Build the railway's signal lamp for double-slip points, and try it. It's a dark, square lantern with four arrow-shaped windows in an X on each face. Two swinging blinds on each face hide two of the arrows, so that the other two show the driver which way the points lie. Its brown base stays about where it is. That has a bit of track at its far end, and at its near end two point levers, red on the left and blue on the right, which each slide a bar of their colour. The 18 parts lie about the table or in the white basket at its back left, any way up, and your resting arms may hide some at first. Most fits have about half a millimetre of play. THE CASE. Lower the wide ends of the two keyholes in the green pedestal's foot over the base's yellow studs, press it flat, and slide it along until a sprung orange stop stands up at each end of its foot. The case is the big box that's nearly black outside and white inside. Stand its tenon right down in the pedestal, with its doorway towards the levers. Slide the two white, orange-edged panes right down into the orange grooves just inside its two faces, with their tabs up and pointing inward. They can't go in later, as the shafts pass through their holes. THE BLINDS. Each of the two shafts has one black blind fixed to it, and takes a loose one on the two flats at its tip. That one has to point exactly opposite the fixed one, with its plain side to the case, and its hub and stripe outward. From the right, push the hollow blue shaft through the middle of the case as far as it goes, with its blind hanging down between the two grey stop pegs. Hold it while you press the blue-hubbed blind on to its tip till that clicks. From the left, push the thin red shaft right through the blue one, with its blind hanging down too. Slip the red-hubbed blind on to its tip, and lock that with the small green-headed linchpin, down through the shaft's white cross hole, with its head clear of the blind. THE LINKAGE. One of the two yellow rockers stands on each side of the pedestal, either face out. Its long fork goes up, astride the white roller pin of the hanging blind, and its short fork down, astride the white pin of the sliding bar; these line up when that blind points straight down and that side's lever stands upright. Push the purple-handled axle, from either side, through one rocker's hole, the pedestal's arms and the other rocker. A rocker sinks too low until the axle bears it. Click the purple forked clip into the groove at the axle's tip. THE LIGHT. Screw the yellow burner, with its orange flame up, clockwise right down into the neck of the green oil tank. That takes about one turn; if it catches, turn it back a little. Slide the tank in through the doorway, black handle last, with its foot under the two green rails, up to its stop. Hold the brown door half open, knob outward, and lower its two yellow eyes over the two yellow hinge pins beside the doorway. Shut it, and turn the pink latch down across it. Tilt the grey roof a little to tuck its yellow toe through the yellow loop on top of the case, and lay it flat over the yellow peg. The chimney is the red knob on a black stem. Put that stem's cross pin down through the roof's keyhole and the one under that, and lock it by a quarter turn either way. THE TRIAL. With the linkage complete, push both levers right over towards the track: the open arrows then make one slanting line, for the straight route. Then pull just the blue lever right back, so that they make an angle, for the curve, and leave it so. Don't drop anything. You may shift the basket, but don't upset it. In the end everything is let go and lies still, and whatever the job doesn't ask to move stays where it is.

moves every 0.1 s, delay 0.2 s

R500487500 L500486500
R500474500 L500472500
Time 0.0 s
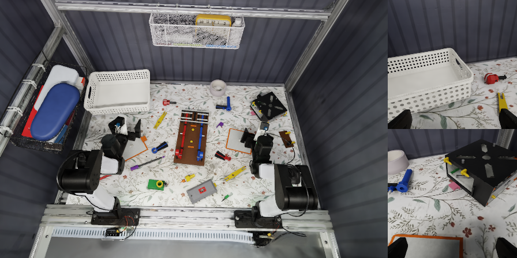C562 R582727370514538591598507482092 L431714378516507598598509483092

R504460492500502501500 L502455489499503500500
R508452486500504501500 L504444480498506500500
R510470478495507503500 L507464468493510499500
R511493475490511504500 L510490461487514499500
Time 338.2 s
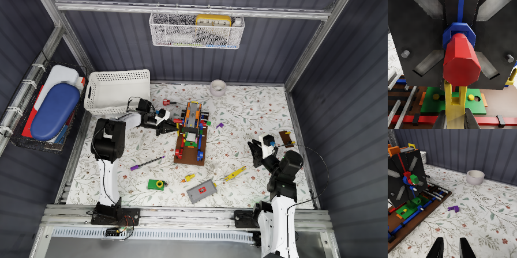C562 R565697341454525585588501548019 L489725372598514488488497401019

L501498499
hold
L501499499
hold
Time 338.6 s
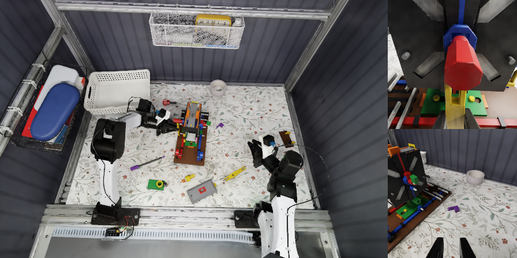C562 R565697341454525585588501548019 L489725372598514488488497401019

hold
hold
hold
L501501500
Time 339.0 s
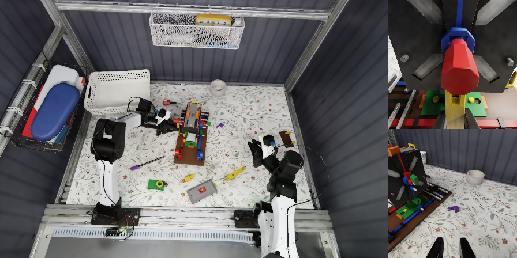C562 R565697341454525585588501548019 L489725372598514488488497401019

L503501500
L504500500
L505500500
L506500501
L508501500
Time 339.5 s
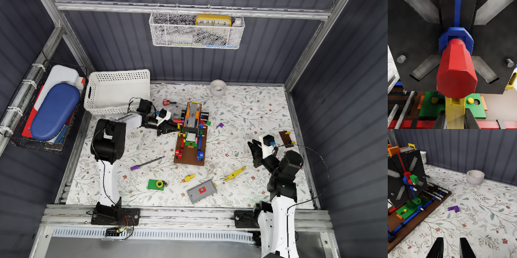C562 R565697341454525585588501548019 L490725371598514488488498401019

L509501500
L507501501
L504502501
L501502501
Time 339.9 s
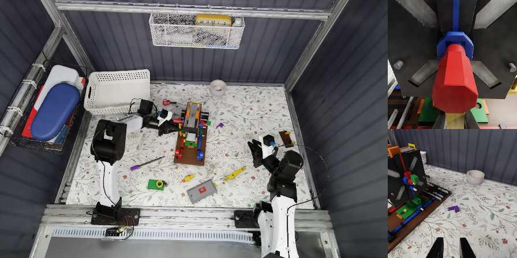C562 R565697341454525585588501548019 L492724371598513487488499401019

L500502501
L500503501
L500503501
L500503501
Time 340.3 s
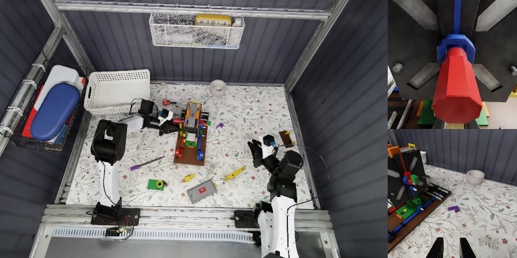C562 R565697341454525585588501548019 L492724371598513487488498401019

L500503501
L500502501
L500502500
hold
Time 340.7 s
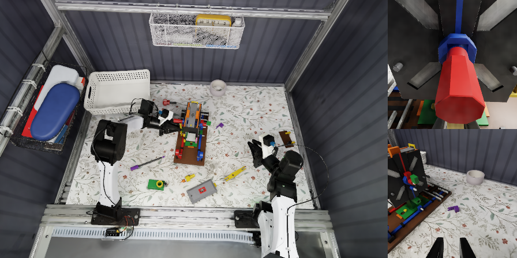C562 R565697341454525585588501548019 L492724371598514488488498401019

hold
hold
L500500500
hold
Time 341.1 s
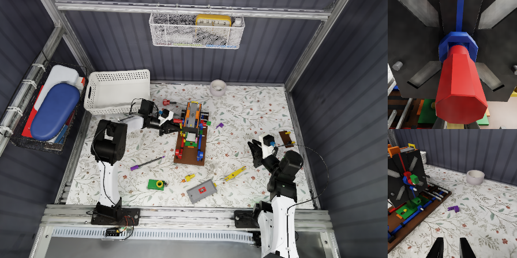C562 R565697341454525585588501548019 L492725371598515488488497401019

L501499499
L502499499500501500500
L502499499
L502498499
L502498499
L502498499
L502498499
L502498499
L502498499
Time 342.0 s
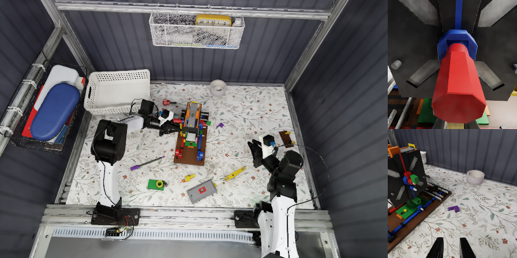C562 R565697341454525585588501548019 L492725371598515488488498401019

L501498499
L501498499
L502498499
L501498499
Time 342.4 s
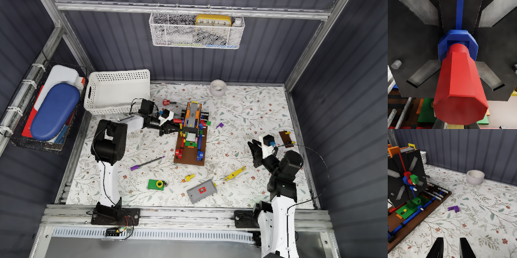C562 R565697341454525585588501548018 L492725371598515488488497401019

L501498499
L501498499
L501499499
L501498499
L501498499
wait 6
L501500500
L500500500500500500500
L500500500500500500514
L500500500500500500510
L500501500500500500506
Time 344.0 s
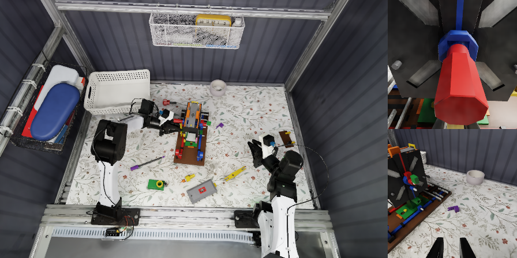C562 R565697341454525585588501548018 L493724370598514486487497401026

L495504505500497502500
L492505507500496502500
L493505506500497502500
L494505506500497502500
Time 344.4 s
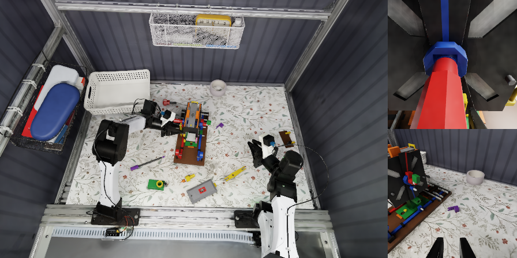C562 R565697341454525585588501548018 L495724369598513484484497401029

L495505504500497502500
L497505502500498502500
L499505501
L500503500
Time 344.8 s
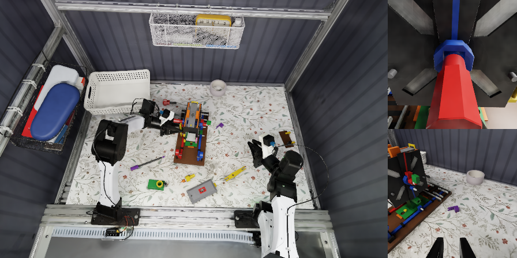C562 R565697341454525585588501548018 L494724370598513486487497401029

L500502500
hold
hold
hold
